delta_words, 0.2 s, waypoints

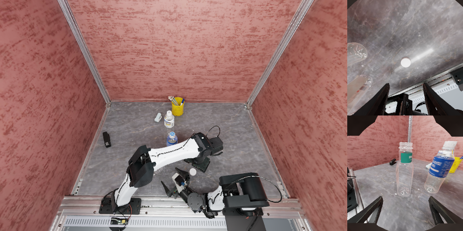R -5 771 238, -68 9 73, 73 -4 68, 90. L 127 754 291, 2 100 7, 84 2 -54, 64. Camera 875, 1 77 64, 100 -2 0

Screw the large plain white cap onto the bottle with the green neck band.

R left 9 up 14 near 2 cw 3 tipleft 1 open 1 L right 4 down 40 near 9 tipnear 3 ccw 1 tipleft 1 open 1
